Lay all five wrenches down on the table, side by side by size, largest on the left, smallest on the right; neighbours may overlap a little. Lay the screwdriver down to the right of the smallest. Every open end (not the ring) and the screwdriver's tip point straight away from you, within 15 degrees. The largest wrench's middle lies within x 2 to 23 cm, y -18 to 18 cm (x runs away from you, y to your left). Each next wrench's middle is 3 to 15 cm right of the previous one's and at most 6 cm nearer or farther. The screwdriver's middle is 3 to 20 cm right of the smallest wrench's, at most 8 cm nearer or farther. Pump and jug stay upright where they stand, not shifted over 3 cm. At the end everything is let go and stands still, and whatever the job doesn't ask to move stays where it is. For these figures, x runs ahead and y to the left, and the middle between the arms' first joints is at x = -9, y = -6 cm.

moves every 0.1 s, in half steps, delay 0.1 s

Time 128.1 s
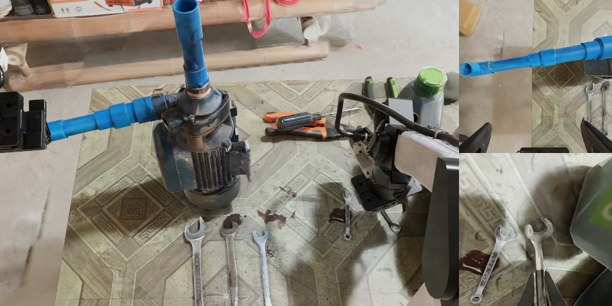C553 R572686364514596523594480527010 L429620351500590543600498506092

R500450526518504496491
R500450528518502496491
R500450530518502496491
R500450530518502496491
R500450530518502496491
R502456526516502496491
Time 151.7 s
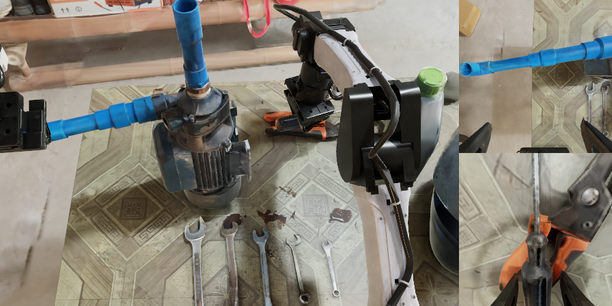C553 R541685414496599513533513407043 L429620351500590543600498506092

R496502499
hold
hold
R498502498498500500460
R498502498498500500460
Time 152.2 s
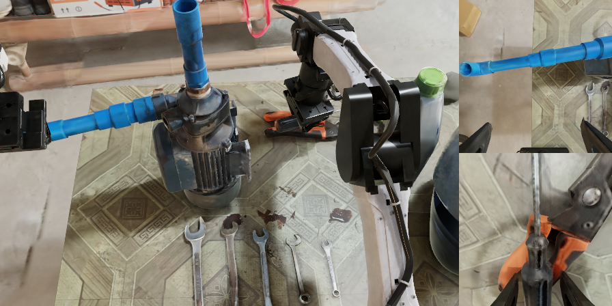C553 R541685414496599512534513407036 L429620351500590543600498506092

R500500500498500500472
R502500502498500500472
R502500502500500500472
R502474512504500499490
R501448518508500501490
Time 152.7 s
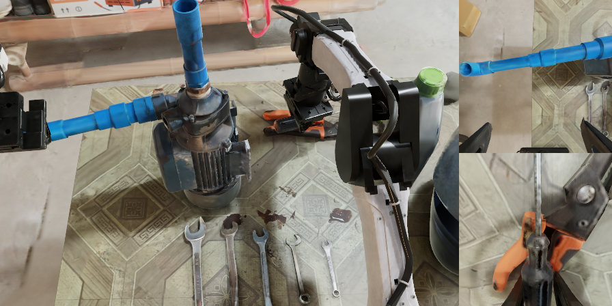C553 R540685413496599511534512407029 L429620351500590543600498506092

R500418516512500500490
R502390516516500502490
R504412512514502500490
R506440511512502500490
R506466501508502499490
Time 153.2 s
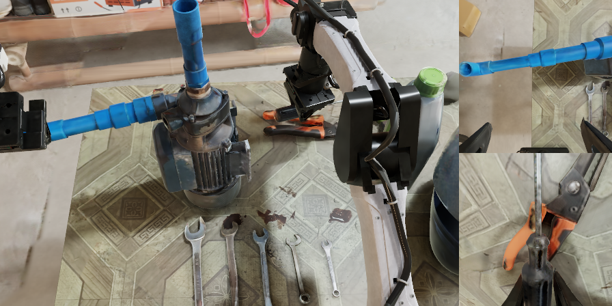C553 R540677413495599511534512407029 L429620351500590543600498506092

R506470499506502499490
R507476495504502499490
R507476495
R508474497
R507462505508502501490
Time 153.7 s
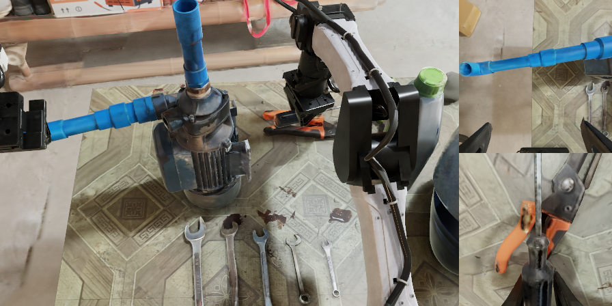C553 R540680411496600507535508406029 L429620351500590543600498506092

R505454509510502501490
R506454511512502500490
R506456513512502500490
R506458511512502500490
R506462511510502501490
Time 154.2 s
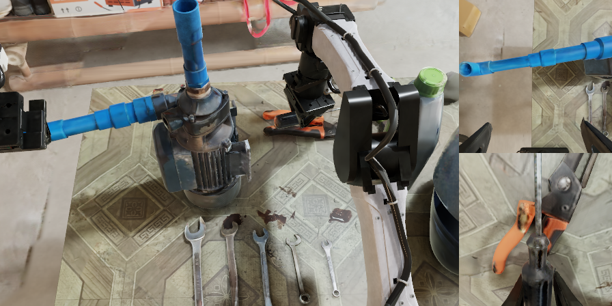C553 R540678411496600508534509407029 L429620351500590543600498506092

R505472507508500499490
R505488503
R504502499
R504508499
R504508499
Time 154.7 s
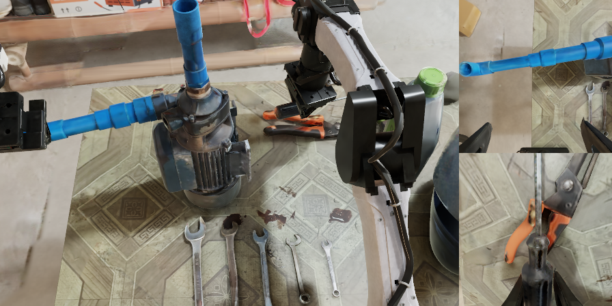C553 R540674412495599512534513407029 L429620351500590543600498506092

R504506499
R502506498
R502506500
R502508498
R502506498
R500508498
R500508498
R508514473494492499490
R517520449490482497490
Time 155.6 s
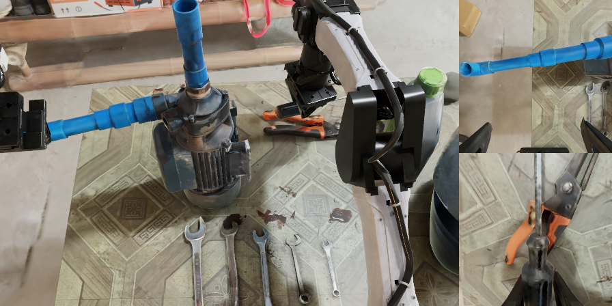C553 R540674412496599512535512407029 L429620351500590543600498506092

R524514424488472498490
R529494419494466499490
R527480419500464500490
R522482416502460500490
R518490413500458500490
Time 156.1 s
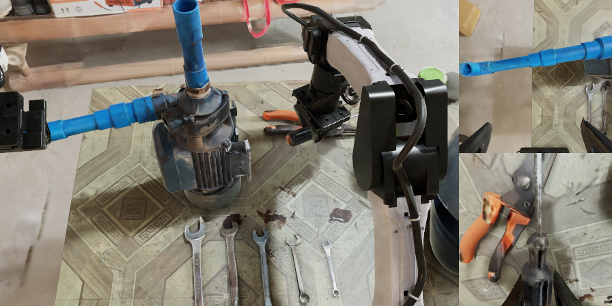C553 R545677396497600505551506414029 L429620351500590543600498506092

R516498411498458500490
R516502411498458500490
R514502411500458500490
R514502411500456500490
R514502413502456500490
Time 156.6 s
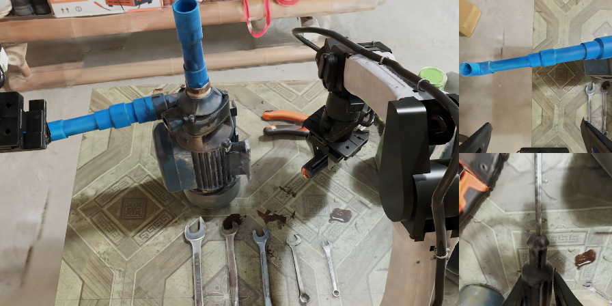C553 R548676378497600504571504430029 L429620351500590543600498506092

R516504413502458500490
R516506413500458500490
R518508413500458500490
R518512413502458500490
R518514413502458502490
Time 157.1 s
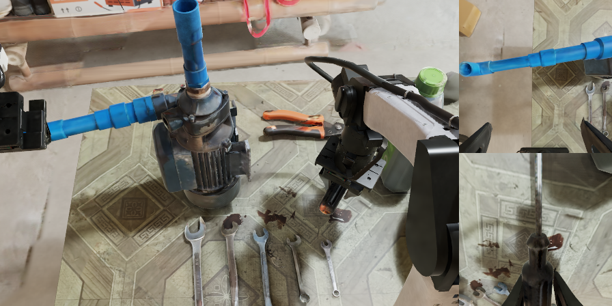C553 R552676361497600505586505449029 L429620351500590543600498506092

R518514413502460502490
R518518415504460501490
R516520415504460501490
R514520415504462501490
R514522415502462502490
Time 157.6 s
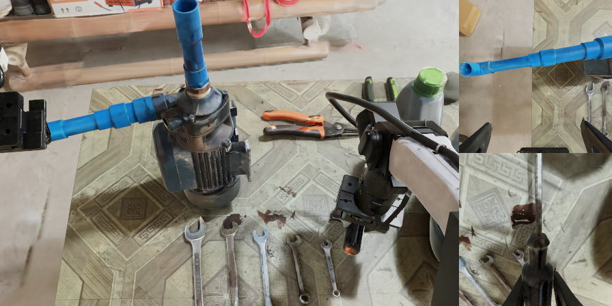C553 R558677343498600509595505470029 L429620351500590543600498506092

R514524413502462502490
R514526411502460500490
R508530414502462500490
R504532427500464500490
R502532439498470500490
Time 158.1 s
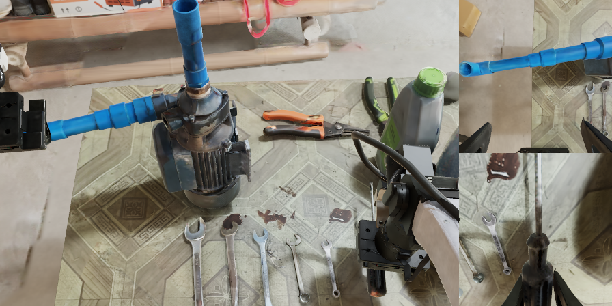C553 R562679329500599514599502487029 L429620351500590543600498506092

R496538454496474503490
R491540467496480503490
R488542475497484505490
R489536481499488504490
R489534481497490505490
